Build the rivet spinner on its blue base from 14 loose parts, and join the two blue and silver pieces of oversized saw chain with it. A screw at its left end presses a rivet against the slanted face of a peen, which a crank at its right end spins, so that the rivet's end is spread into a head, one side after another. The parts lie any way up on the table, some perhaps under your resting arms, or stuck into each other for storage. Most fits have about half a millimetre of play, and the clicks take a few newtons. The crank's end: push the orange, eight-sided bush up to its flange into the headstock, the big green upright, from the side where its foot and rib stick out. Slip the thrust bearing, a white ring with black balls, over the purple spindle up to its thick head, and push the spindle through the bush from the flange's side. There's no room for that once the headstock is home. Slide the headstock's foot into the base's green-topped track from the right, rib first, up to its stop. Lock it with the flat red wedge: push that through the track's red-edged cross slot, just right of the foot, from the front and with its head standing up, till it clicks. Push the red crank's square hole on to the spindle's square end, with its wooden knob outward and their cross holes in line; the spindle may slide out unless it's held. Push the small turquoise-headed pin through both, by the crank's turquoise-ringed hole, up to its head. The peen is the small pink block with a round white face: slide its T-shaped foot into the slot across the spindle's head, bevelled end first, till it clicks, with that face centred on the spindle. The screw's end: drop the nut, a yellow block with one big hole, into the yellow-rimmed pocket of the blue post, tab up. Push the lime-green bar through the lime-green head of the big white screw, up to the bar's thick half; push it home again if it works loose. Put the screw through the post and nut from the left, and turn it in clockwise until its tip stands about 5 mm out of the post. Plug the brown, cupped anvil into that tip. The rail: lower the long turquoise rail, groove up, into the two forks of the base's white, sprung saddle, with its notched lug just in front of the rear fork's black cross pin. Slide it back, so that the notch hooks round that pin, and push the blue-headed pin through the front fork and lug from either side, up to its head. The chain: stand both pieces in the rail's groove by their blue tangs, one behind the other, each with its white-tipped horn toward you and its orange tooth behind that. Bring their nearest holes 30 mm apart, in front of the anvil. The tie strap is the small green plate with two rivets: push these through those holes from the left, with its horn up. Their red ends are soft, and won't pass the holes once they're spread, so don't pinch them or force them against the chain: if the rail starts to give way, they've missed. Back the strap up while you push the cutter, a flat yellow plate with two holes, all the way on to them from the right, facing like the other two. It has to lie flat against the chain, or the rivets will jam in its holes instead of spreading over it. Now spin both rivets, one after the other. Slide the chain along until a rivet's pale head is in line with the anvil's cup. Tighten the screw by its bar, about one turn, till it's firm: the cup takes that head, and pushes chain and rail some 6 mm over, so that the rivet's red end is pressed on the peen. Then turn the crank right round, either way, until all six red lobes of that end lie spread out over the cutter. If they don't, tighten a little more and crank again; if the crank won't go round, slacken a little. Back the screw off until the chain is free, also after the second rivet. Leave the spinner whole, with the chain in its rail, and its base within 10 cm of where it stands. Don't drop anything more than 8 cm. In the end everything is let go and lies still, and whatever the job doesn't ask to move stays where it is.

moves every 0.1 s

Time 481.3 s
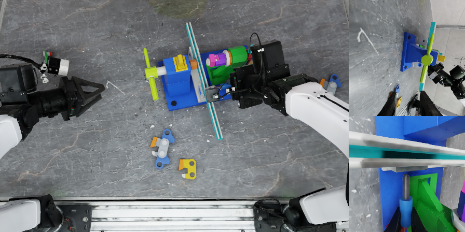C571 R531694337467584542481450585014 L448679327578548540542412522033

R495501498
R498500499
R502499501
R503499502
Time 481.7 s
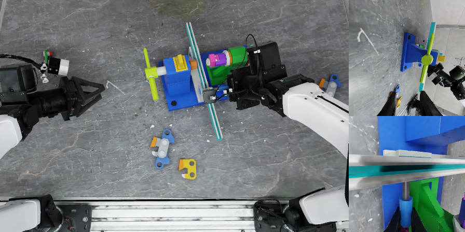C571 R530695336466585541481451585014 L448679327578548540542412522033

R503499502
R503499502
R503499501
R502499502
R501498502
